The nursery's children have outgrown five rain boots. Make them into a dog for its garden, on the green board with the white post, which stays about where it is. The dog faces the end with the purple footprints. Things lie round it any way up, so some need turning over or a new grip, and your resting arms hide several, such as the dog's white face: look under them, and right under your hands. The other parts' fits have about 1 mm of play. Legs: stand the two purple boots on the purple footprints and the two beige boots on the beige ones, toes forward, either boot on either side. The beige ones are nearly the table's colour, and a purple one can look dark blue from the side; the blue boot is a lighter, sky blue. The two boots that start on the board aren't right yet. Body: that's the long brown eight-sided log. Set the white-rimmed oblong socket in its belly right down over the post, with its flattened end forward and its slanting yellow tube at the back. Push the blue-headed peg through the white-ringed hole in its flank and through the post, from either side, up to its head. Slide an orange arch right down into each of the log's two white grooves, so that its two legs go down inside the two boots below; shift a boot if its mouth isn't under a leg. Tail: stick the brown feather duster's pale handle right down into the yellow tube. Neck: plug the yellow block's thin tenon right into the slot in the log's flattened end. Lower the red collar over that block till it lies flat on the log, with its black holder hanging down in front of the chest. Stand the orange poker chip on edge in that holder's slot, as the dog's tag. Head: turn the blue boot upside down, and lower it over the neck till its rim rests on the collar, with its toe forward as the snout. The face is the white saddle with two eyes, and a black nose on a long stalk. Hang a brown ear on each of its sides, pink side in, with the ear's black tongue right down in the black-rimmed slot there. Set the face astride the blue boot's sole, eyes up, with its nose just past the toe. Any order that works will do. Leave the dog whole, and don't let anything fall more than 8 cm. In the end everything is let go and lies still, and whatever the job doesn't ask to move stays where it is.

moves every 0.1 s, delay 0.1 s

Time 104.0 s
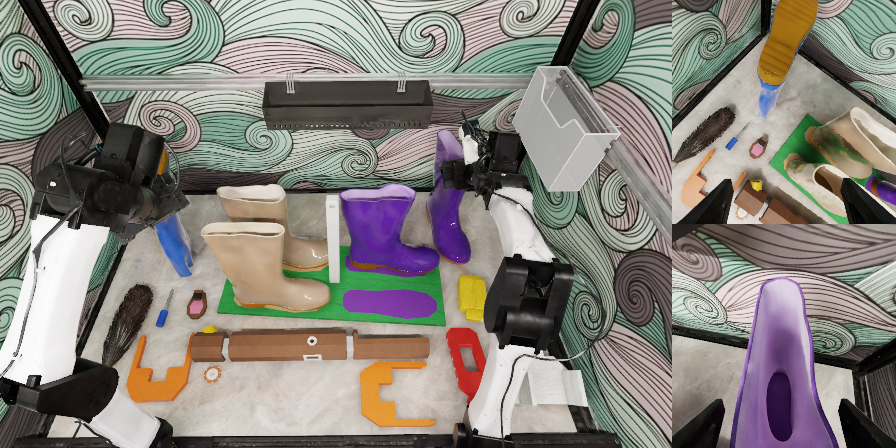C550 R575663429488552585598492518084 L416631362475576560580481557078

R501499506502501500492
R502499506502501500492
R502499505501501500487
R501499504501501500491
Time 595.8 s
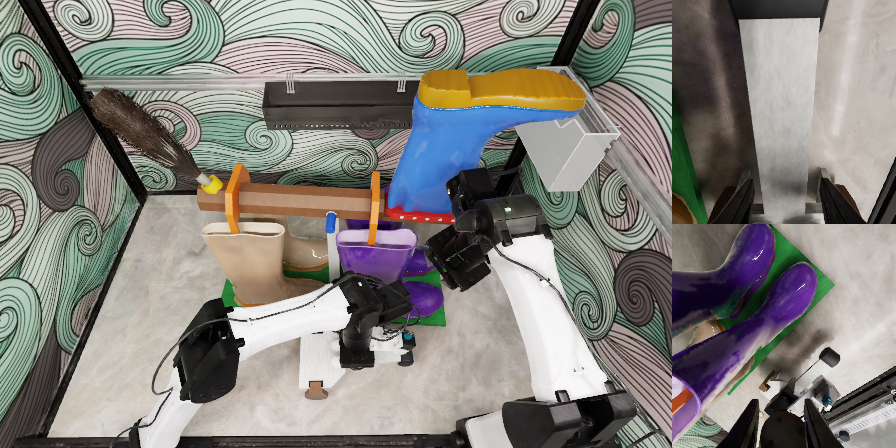C550 R547657345485595527555531422033 L509708324501600499501499400046

L498507502501498501494
L498506502
L497506502
L497506502
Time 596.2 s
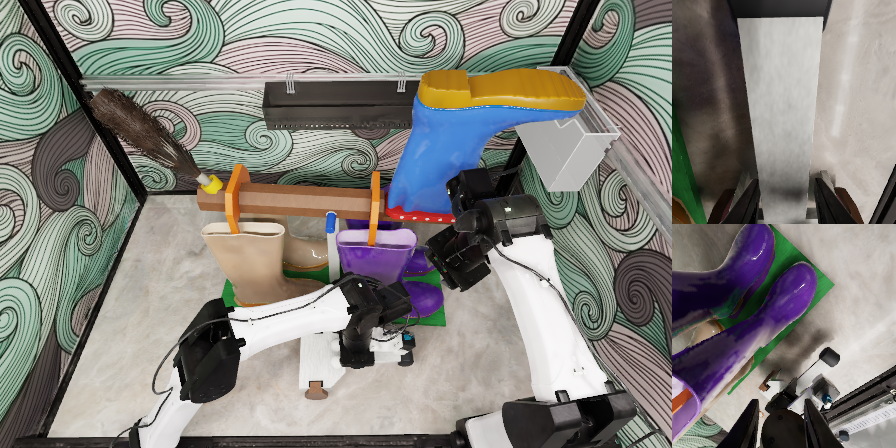C550 R547657345485595527555531422033 L510708324502600499501499400040

L497505501
L498503502501499501488
L499502502501500500488
L499501501500500500494
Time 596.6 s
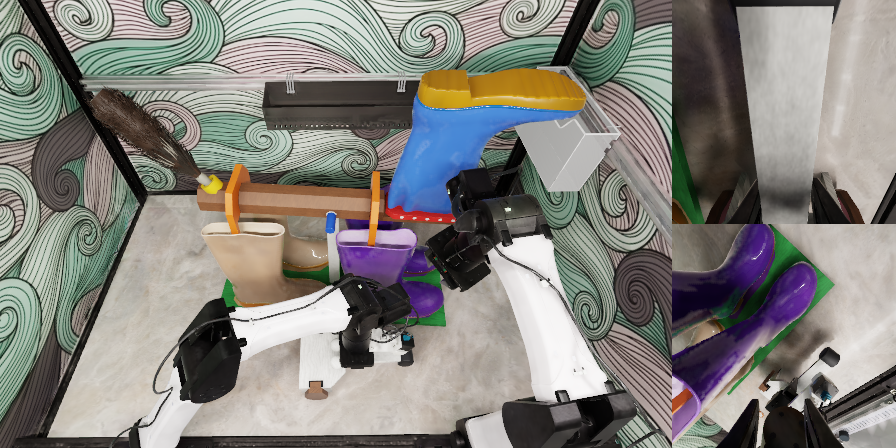C550 R547657345485595527555531422033 L509709324501600500503500400032

hold
hold
hold
L498501500500500501470
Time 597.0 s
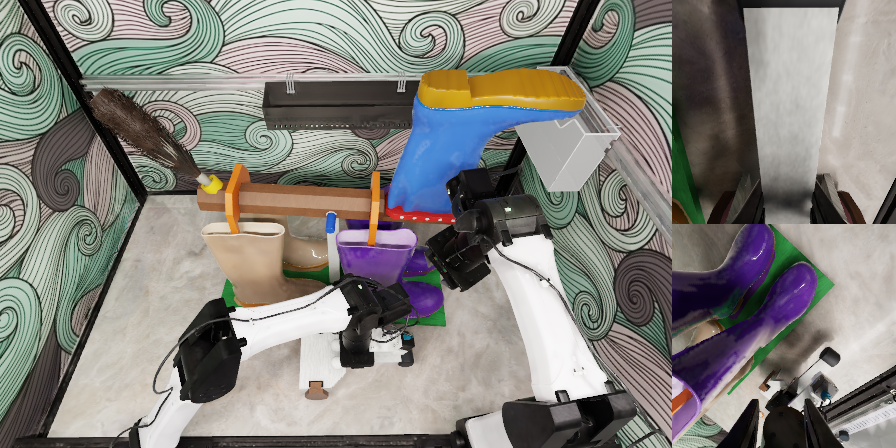C550 R547657345485595527555531422033 L509709324501600500503500400030

L498501500500500501470
L498501500500500501471
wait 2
L498488499
L498476499
L498464499
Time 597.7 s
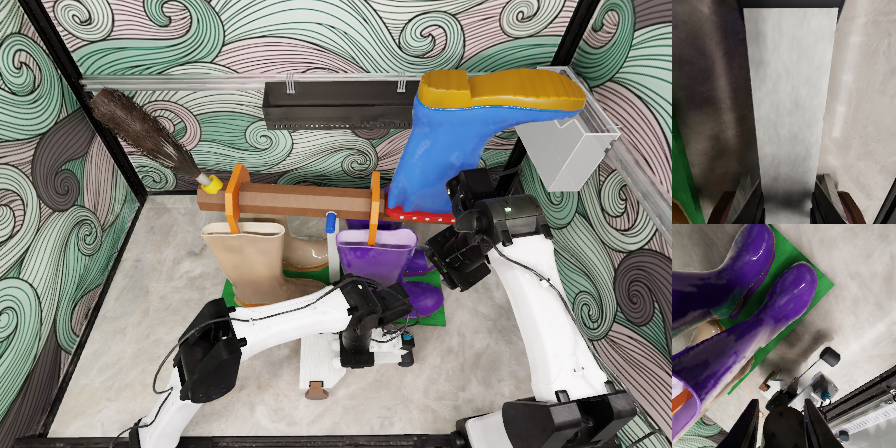C550 R547657345485595527555531422033 L509709324501600500503500400030

L500453500
L501462499
L498477496
L495489495
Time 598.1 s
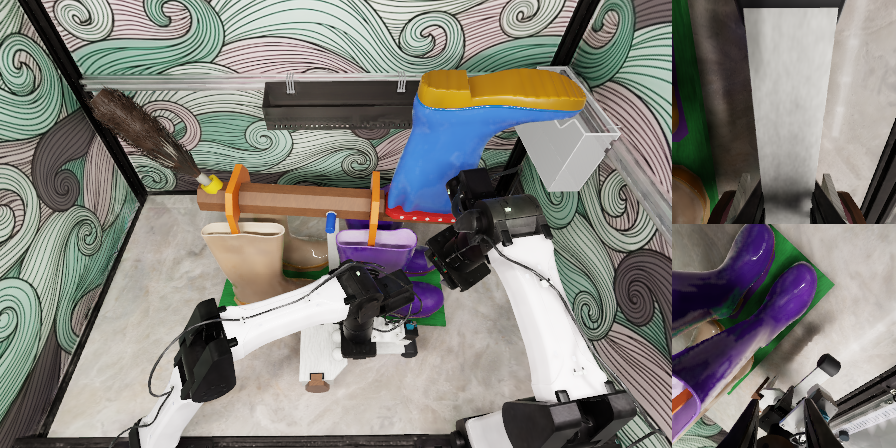C550 R547657345485595527555531422033 L510700325502600501503501400030

L497492496
L500491498
L502491498
L502492499
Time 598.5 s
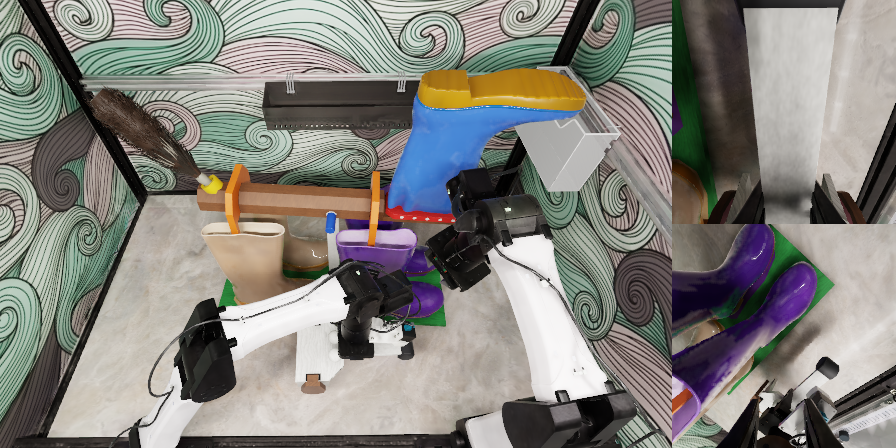C550 R547657345485595527555531422033 L508699324500600499503499400030

L503493499
L502496498
L502497498
hold
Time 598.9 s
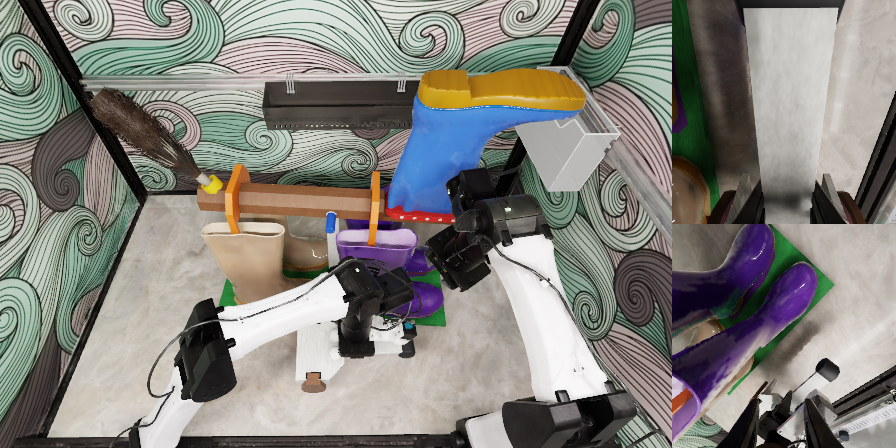C550 R547657345485595527555531422033 L508697325500600500503500400030

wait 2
L493493501497496497490
L484487503494491495490
R491500496504495498500 L474479503491486492490
R482501492507491495500 L467469505490481489490
R472501487511485493507 L466462505490479486490
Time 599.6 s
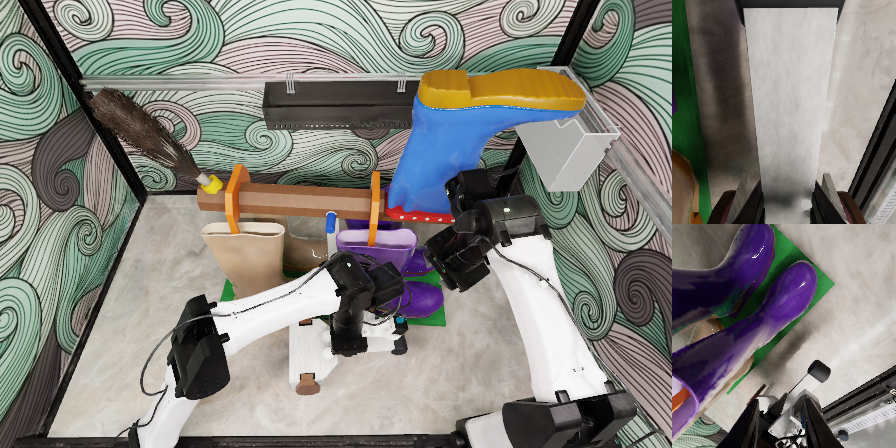C550 R546658344484595526557530424033 L503696325501600494512494401030

R470499487515483492507 L468463502490479484490
R472498490518484492508 L469469499488480484490
R473499492519484491500 L470473498488480485490
R473499494520485491506 L472476500487481485490
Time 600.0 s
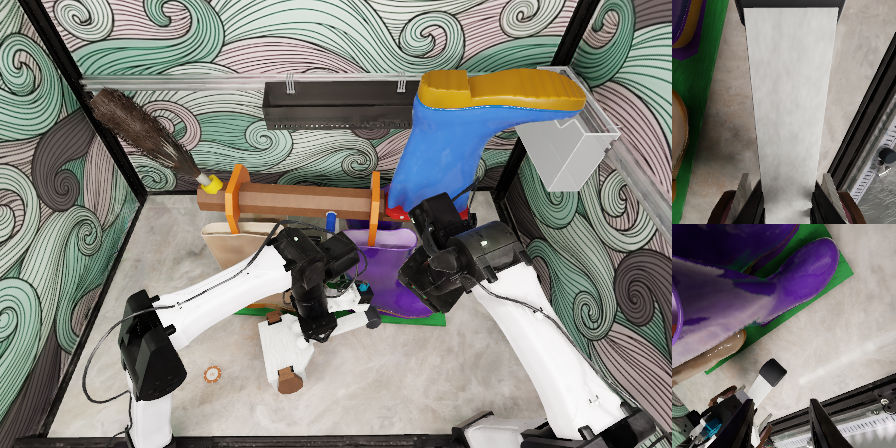C550 R534660336484593532575533442042 L490686328514598487532483407030

R473499495520485492500 L473477500488481484490
R473499495521485493506 L474479502488481483490
R473498495521485493505 L475480502488481483490
R473498495522485494507 L482482505490482483490
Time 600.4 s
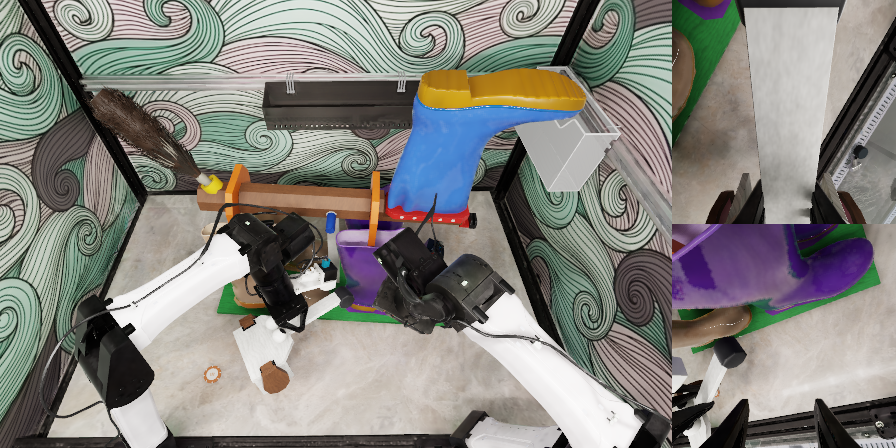C550 R524662330483589542588533466049 L478681330528594481549469419030

R473497495522485494505 L488484506492484484490
R473498494522485495506 L497488502494490487490
R471497493522484495500 L503491498497495489490
R471497492523484495506 L506493496498499492490
